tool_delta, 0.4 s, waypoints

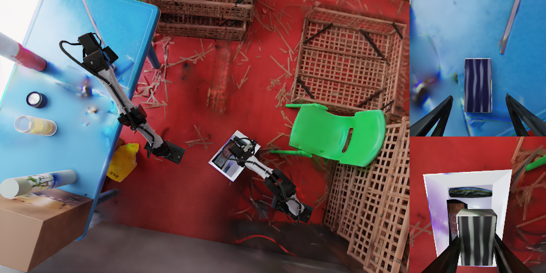R 240 1406 -14, 14 98 16, 79 -1 -61, 48. L -474 1007 416, -35 87 34, 72 2 69, 85. Camera 1558, 0 100 7, 100 0 0

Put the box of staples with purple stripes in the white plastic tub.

R500500500500500500457 L500496501498500499501
